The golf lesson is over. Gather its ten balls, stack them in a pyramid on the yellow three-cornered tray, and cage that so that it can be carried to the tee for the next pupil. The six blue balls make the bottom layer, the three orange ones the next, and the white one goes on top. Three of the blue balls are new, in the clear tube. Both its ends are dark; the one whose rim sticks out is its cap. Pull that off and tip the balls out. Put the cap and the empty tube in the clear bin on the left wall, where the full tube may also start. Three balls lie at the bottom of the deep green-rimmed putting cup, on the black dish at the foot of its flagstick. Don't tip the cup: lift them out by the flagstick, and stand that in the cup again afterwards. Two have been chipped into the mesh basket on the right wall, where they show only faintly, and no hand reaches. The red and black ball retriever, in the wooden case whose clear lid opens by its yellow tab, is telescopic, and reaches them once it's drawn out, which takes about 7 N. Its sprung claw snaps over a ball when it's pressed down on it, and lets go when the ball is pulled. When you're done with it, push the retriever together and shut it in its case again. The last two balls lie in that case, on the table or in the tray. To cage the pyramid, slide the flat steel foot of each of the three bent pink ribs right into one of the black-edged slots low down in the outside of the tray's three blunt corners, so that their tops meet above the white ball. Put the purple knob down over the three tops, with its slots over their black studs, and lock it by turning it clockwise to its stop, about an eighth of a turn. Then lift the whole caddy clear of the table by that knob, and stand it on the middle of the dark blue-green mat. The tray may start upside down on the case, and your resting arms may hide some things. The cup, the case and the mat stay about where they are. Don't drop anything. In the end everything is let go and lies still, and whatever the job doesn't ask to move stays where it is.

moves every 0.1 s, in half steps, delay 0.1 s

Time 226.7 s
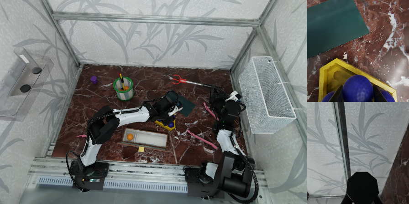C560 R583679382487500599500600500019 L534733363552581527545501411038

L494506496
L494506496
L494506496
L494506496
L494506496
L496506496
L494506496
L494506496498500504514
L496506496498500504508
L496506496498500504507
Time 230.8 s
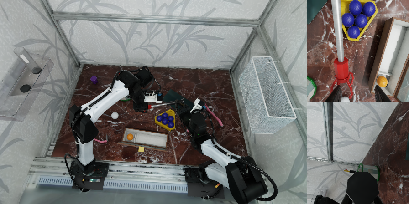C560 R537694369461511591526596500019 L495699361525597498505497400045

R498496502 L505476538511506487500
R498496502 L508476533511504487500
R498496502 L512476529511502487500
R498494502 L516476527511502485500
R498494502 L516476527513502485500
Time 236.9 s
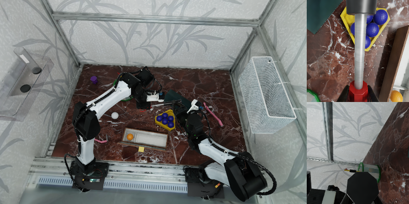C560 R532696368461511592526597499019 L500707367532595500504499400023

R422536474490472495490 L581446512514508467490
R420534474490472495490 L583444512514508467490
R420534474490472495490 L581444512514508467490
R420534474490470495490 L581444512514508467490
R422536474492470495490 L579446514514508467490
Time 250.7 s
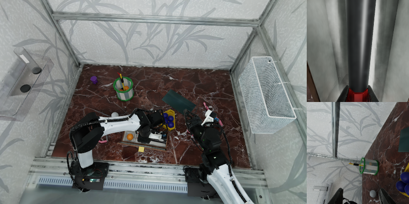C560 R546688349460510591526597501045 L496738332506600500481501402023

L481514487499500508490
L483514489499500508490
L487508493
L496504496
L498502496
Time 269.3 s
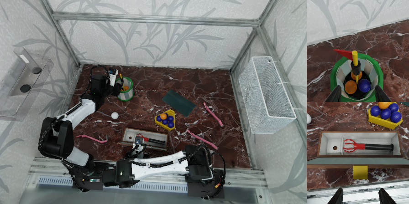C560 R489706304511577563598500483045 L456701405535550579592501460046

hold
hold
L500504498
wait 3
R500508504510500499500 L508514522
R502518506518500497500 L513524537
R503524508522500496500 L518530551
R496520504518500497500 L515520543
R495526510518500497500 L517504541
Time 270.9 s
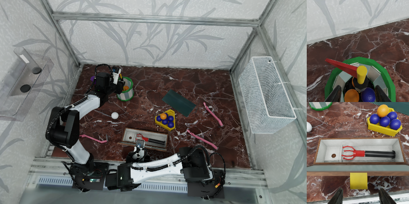C560 R491711307512566574598502482045 L458708413534552579592501460046

R499526516506500496500 L513494515
R497526516504500496500 L513494515
R497524518 L513494515
R497518514 L513496515
R499514510504498494500 L511496511
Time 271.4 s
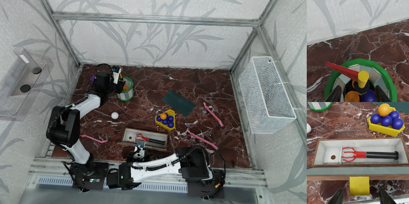C560 R491714309512566575598503481045 L458707415534550579592501460046

R498512506504496494500 L508500505
R500510506503498492500 L506500500
R498510504501498492500 L504500500
R498508504502498494500
R498508504502498494500
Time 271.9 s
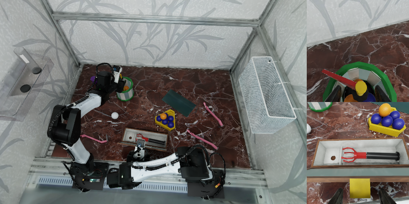C560 R491714309512565575598502482045 L459707415534550579592501460046

R498506504
R498506502
hold
hold
hold
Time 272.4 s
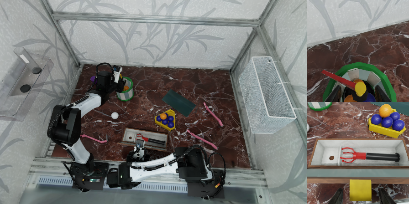C560 R491716309513564576599500483045 L459707415534550579592501460046

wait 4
R498498500500500500495
R500498500500500500495
R500498500500500500495
R502500500500500500495
R502500500500500500495
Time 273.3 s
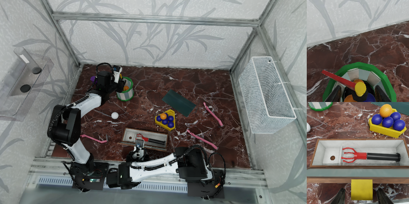C560 R490715309513564576599501483037 L459707415534550579592501460046

R502500500500500500495
R502500500500500500495
R502500500500500500495
R502500500500500500495
R502500500500500500495
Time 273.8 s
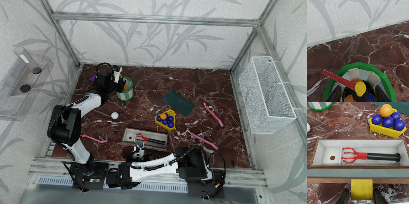C560 R490715309513564576599501483028 L459707415534550579592501460046

R502500500500500500495
R502500500500500500495
R502500500500500500495
R502500500500500500495
R500500500500500500495
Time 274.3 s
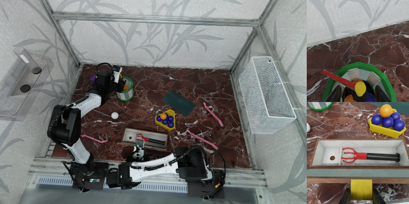C560 R490715309513564576599500483025 L459707415534550579592501460046

R498504500486498499509
R498506500472494500500
R498504506456494503500
R499502512446494506500
R501502514442494506500
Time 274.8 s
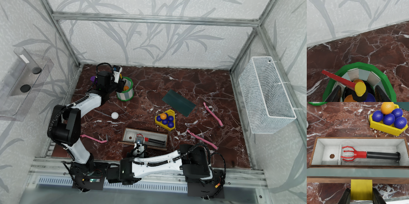C560 R491714311511574566599500483026 L459707415534550579592501460046

R501504514440492506500
R501506512440492506500
R501506510440492504500
R503508508440490504500
R502508506438490504500
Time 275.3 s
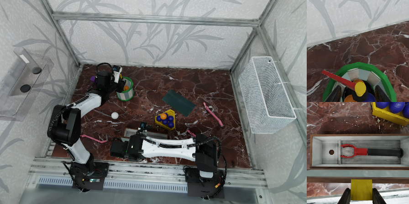C560 R492712318506591540598501482026 L459707415534550579592501460046

R502510504438490506500
R502510502438490506500
R502510502438490506500
R504510500438488506500
R504512500438488506500
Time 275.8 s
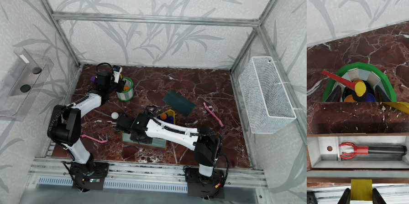C560 R493712326499600506598502482026 L459707415534550579592501460046

R504512500440488506500
R503516510444490506500
R503520520450490508500
R502528528464492507500
R500530532478494506500
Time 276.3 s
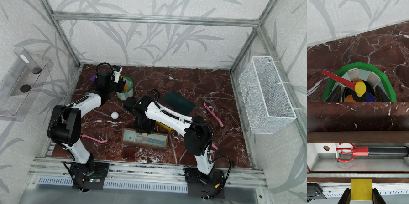C560 R494716333496598481598501482026 L459707415534550579592501460046

R498532528486494505500
R496532526492494505500
R495526520494496504500
R493528517496496504500
R493526515496498504500
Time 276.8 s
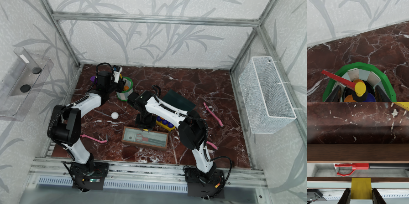C560 R495721338496597477598500482026 L459707415534550579592501460046

R493530515
R493532515
R493528513
R495526508
R496528506496498502500
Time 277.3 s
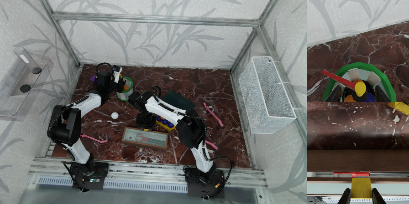C560 R496724339496597477598500483025 L459707415534550579592501460046

R496530504
R498528502
R498524502
R498520500
R498516498
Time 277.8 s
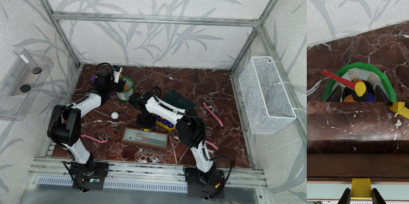C560 R496726340496597477598500483026 L459707415534550579592501460046

R498516498
R496516498
R498514498
R498512498
R498512498
R498512498
R498512498
R498512498
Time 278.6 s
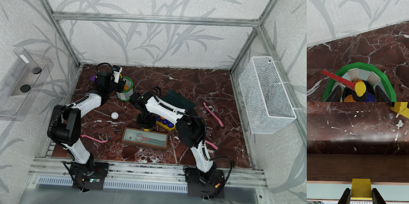C560 R496726340495597476599501483026 L459707415534550579592501460046

R498512498
R498512498
R498512498
R498510498
R498512498
R498512498498502498518 L500500500498500500460
R498512498498502498518 L500500500498500500460
R498504498500502498510 L500500500498500500476
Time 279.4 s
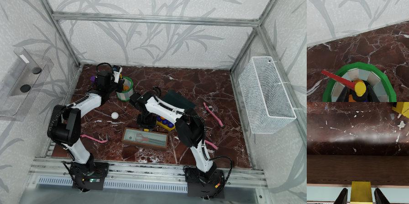C560 R496728340495597475599501484043 L459707415534550579592501460017

R500496500 L500500500500498500484
L500500500500498500485
L500500500500500500484
L500484500
L500468500
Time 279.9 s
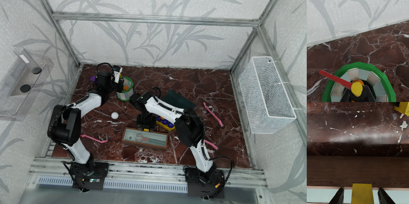C560 R495728340495597475599501484043 L459707415534551579592501460017

L500444500
L500420502
L498398500506500500490
L498378498508500497490
L498388496512500497490
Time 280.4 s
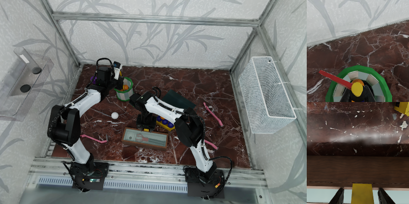C560 R495728340495597475599501484043 L459700416533555576592500460017

L498380496512500497490
L498378494512500497490
L498394496512500497490
R500466506512502497500 L499380492514500497490
R503434512522502494500 L501372488512502497490
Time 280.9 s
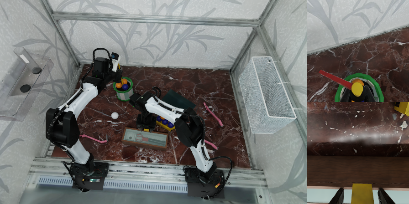C560 R495728340495597475599501484043 L459687417533555577592500460017

R507424518528506496500 L515390461512506497490
R510414521530512502500 L530418438514510497490
R509410517528516506500 L540460413510512497490
R507416512525514508500 L531478430508510497490
R513432515517520513500 L527484436508510497490
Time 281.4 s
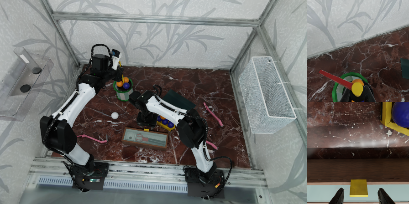C560 R498721344497599487598500480043 L466678406538555574589500454017

R520448521509524515500 L527482436510508495490
R524454526506530522500 L533480423512510495490
R514452527506526522500 L528468442516508493490
R506450534506526526500 L530482448513510491490
R499448540506526528500 L531500452513510491490
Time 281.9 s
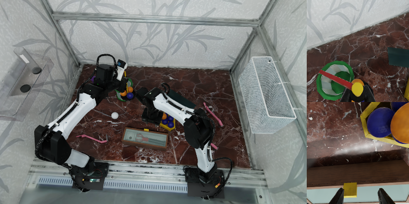C560 R504721349491599488594504467043 L472681393542555572586501449017

R503452548504528530500 L536512443513512491490
R503452538506524524500 L531512452510510493490
R497456540506524524500 L527530460506510494490
R491460541504524526500 L520526472511510491490
R490464551502528528500 L522528470515510489490
